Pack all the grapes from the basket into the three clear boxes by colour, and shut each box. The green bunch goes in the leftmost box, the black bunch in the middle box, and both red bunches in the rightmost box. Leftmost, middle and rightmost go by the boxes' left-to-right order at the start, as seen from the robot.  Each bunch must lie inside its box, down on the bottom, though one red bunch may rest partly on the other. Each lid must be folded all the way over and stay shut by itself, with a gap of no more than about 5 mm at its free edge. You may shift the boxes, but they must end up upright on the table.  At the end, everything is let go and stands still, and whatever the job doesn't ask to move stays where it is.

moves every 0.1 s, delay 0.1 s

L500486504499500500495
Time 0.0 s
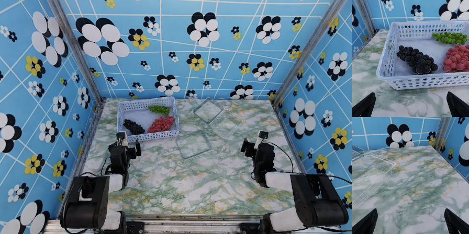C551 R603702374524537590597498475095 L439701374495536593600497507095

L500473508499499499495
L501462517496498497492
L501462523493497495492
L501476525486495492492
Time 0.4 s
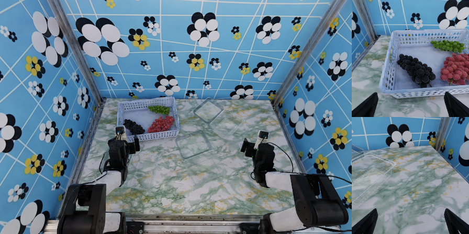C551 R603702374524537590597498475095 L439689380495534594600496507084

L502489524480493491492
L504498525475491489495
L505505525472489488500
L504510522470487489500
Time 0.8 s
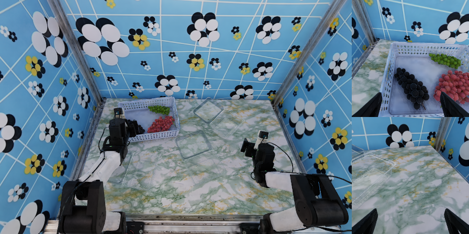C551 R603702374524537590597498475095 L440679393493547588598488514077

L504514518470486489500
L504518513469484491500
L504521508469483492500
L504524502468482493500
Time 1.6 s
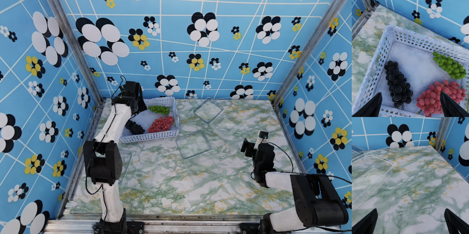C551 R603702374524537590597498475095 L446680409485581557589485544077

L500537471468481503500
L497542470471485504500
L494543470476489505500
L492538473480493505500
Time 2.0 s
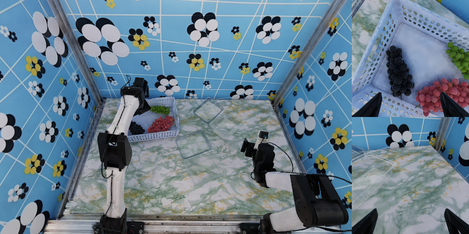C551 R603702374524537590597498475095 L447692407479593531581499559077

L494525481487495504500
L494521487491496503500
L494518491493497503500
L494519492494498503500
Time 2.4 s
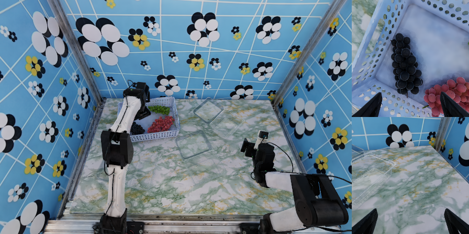C551 R603702374524537590597498475095 L447696404477594524579504561077

L494521493494498503500
L494522493494498503500
L494519495495499503500
L494520495495499503500
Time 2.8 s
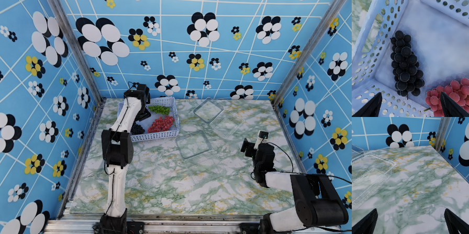C551 R603702374524537590597498475095 L447699404477595522579505561077

L494519495494499503500
L495516494494499503500
L495514494495499503500
L495510494496499503500
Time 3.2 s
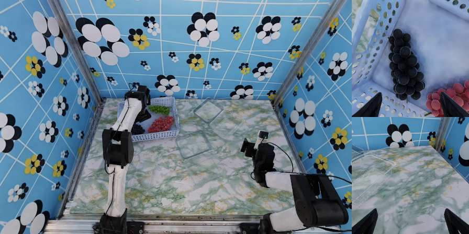C551 R603702374524537590597498475095 L447702404477595521579506561077

L495508494496499503500
L495508493495499503500
L495507493495499503500
L495507494496499503500
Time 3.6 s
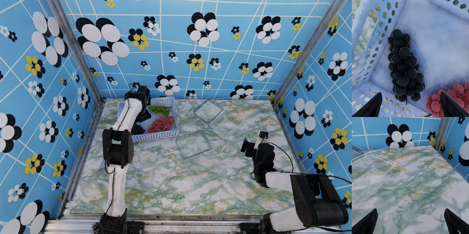C551 R603702374524537590597498475095 L446703404476595520579507561077

L496505495497499502500
L497502497
L499501498
L499501498
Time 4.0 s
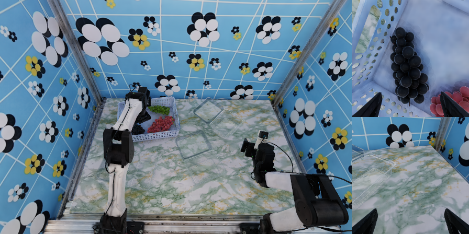C551 R603702374524537590597498475095 L446704403474595518579510561077

hold
hold
hold
L496509502
L493519505499501500500
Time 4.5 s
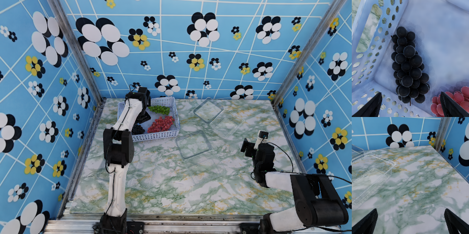C551 R603702374524537590597498475095 L445704403474595518578510561077

L490527507
L488531509
L489529509
L492524510502502499500
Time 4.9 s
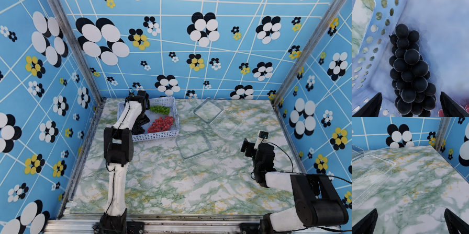C551 R603702374524537590597498475095 L442714403473595514577512562077

L494520511503503499500
L495519511503503499500
L496513509502503499500
L498508507502502499500
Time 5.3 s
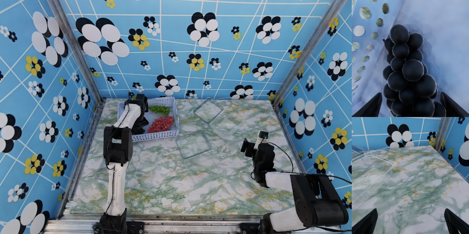C551 R603702374524537590597498475095 L440719404473595515578512562077

L499504505502502499495
L499502504502502499495
L499502503501502499492
L499501501500502499492
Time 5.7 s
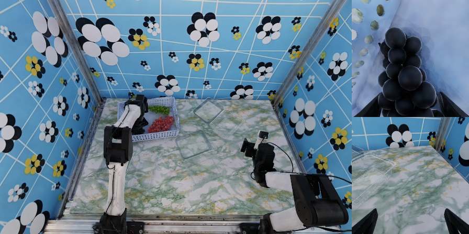C551 R603702374524537590597498475095 L440720405473595517578511561070

L499501500500501499492
L499501500500501499492
L499501499499500500492
L499500498499500500492
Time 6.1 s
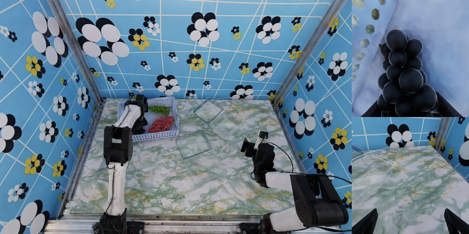C551 R603702374524537590597498475095 L441720406474595519579510560058

L499500497499500500492
L500500497499500500492
L501494497499500500492
L502488496499500500495
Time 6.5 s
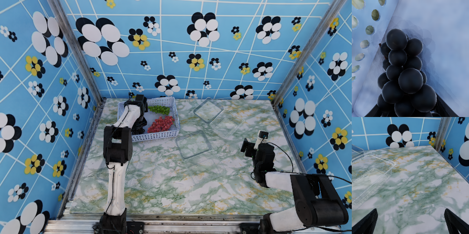C551 R603702374524537590597498475095 L440720406474595519579510560054

L505466495499500500495
L507444494500500500506
L508425498506500500500
L509417501512500500500
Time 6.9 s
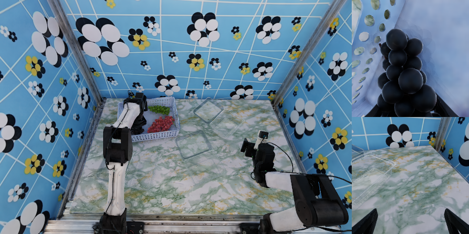C551 R603702374524537590597498475095 L440714405474595516579512560054

L512426497512502500500
L514432498513503500500
L523442497512508500500
L534450495510513500500
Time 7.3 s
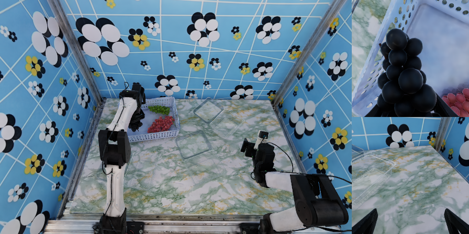C551 R603702374524537590597498475095 L441698403474594521579508560054

L544460490507518500500
L549467487505522500500
L539473491504518499500
L539476490504519499500
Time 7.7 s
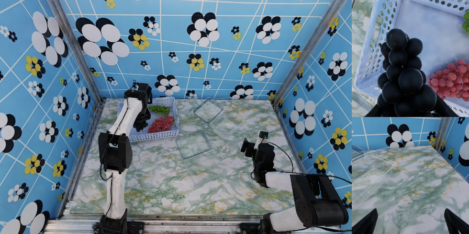C551 R603702374524537590597498475095 L453691397478594525589509544054

L540477489504520498500
L536478489504518498500
L540476488505520498500
L544477486505522497506
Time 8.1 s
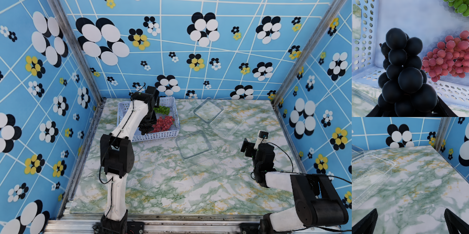C551 R603702374524537590597498475095 L460691392482595524595511530052

L537478489505518497500
L539478488505520497500
L539479486505521497500
L534481486505519497500
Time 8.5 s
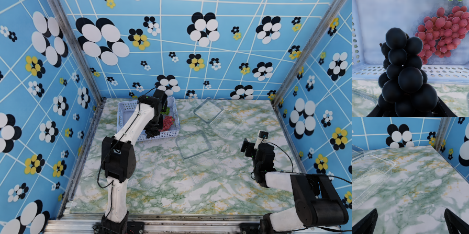C551 R603702374524537590597498475095 L470691386486596524599511511051

L539480484505521497500
L542480484506522496500
L535480489506518496500
L538480487506520496500
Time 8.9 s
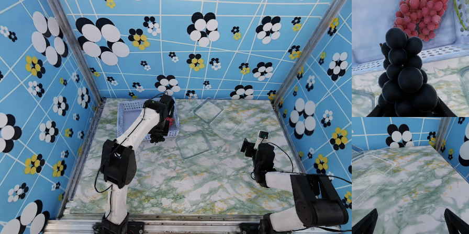C551 R603702374524537590597498475095 L478691379490597523599512491051

L541481486506521495500
L534482488506518496500
L539481487506520495500
L543480486506521494500
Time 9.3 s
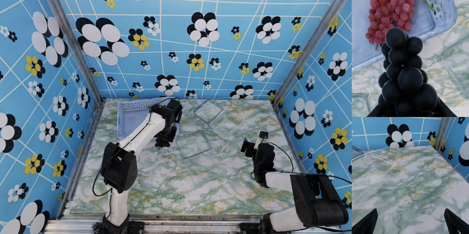C551 R603702374524537590597498475095 L488692372495597522595512471051

L536480490507517494500
L541480487507519494500
L543481486507521494506
L538481489507518494500
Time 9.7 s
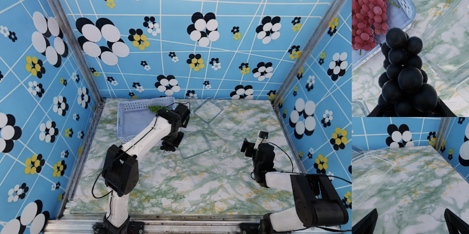C551 R603702374524537590597498475095 L496692367499598522588511455051

L542481486507520493500
L544480484507521493500
L538479488507518493500
L542479484507520493500
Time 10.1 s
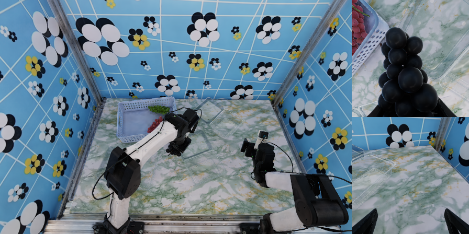C551 R603702374524537590597498475095 L505692362503598522580511440051

L543479482506521492500
L537479485506517492500
L540480481506519492500
L542481478506521492500
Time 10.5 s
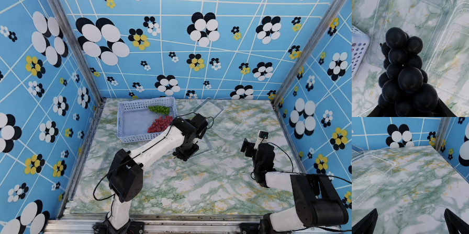C551 R603702374524537590597498475095 L514692355508597521566510426051

L538481481506518492500
L540487478506519491500
L540492478506520491500
L534491484506516491500
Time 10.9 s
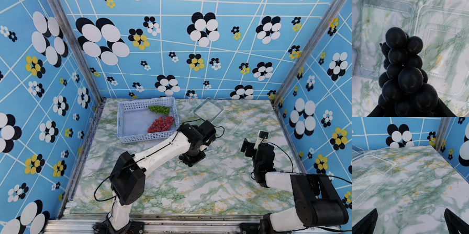C551 R603702374524537590597498475095 L521694349511597519553511416050

L533494487506514491500
L530497492506511490500
L527499493505509490500
L524498495505507490500
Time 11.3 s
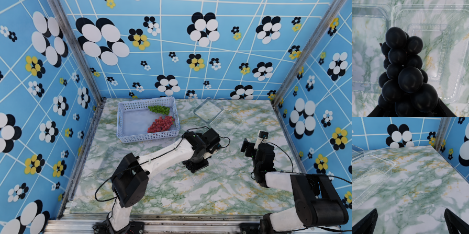C551 R603702374524537590597498475095 L525700343513598518542511410050

L523495498505505490500
L522493500505504490500
L521491500505503490500
L521491500505503490500
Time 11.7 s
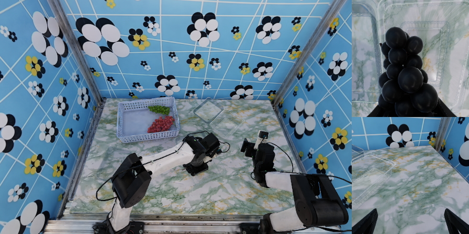C551 R603702374524537590597498475095 L526704343515597518540511409050

L520491499504503491500
L520490499504503491500
L520490499504503491500
L519490499504503491500
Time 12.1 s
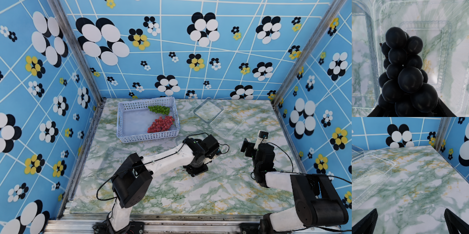C551 R603702374524537590597498475095 L526706343515597518540511409050

L519488499504503492500
L520484500504502491500
L520483500504502491500
L519483499504502492500
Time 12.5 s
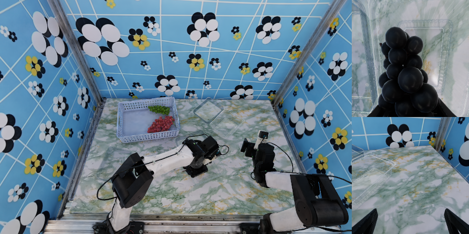C551 R603702374524537590597498475095 L527708342516597519539511409050

L518483499504502492500
L516484499503502493500
L512485501502501494500
L507488503502500496500
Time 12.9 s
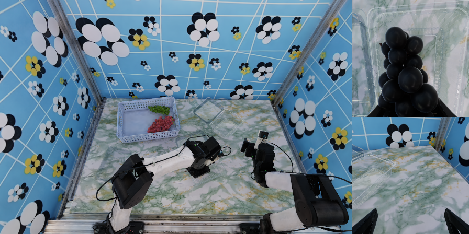C551 R603702374524537590597498475095 L530706341521596520538511408050

L505492503501500497500
L503495502
L501498501
hold
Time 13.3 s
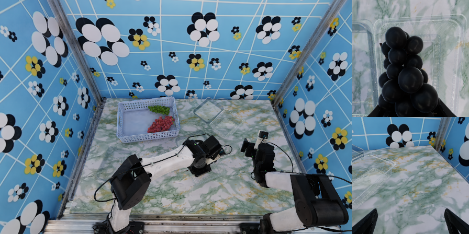C551 R603702374524537590597498475095 L531704342523595521538511408050

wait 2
L503509500500502500500
L507518500500505500500
L508526500500505501500
L505534499499505502500
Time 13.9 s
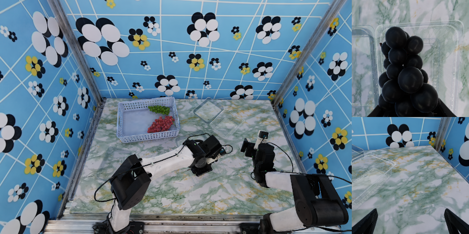C551 R603702374524537590597498475095 L534703343527594522537511408050

L502540498498504504500
L499542497497503505500
L499539497497502505500
L498534497498502505500
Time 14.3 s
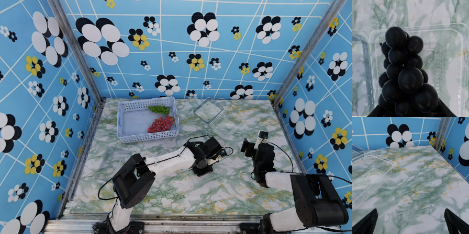C551 R603702374524537590597498475095 L535709344528594522535512407050

L498532497498502505500
L496533496498502505500
L496534496497502505500
L495531495497502505500
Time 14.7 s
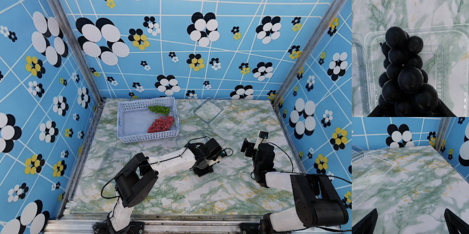C551 R603702374524537590597498475095 L536711344528593523535512407050

L495529495497501505514
L494528495497501505512
L494527495497501506507
L493527494497501506500
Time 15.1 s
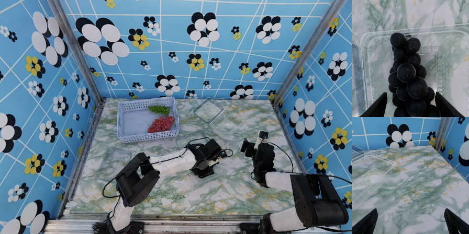C551 R603702374524537590597498475095 L537712345529593523534512407062

L492528493496501506500
L492527493496501506500
L491527493496501507500
L491527493496501507500
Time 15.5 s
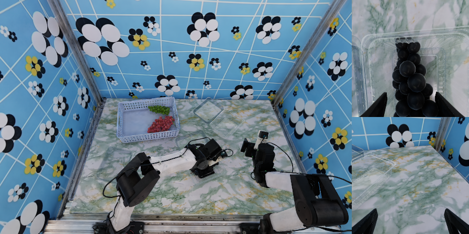C551 R603702374524537590597498475095 L537713345529593523534512407062

L491524493497501506500
L494515495498501504500
L498504498
L502498501
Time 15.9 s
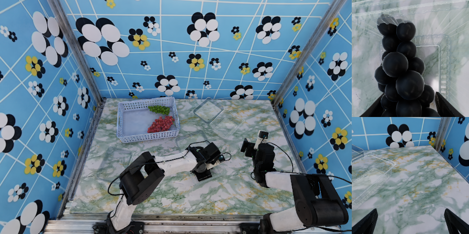C551 R603702374524537590597498475095 L534719343524595519533511406062

L502498501
L502498501
L501498501
L501498502
L501498502
L501498501
L501498501
L501498501
L501498501
L500484500
L499471498
L496460497
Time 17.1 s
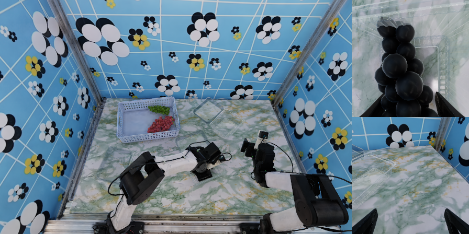C551 R603702374524537590597498475095 L535718343524595520533511406062

L492453494499499499500
L487449495498498498528
L485450497496497497528
L482456500493496495515
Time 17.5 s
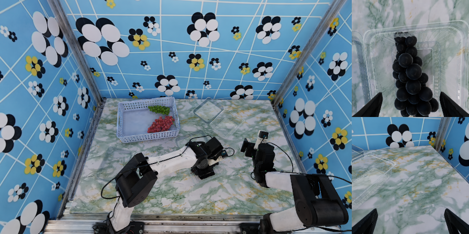C551 R603702374524537590597498475095 L535707343526594520533511406082

L479461502491495493500
L473469507488492489500
L472474509486491486500
L473480510485490482500
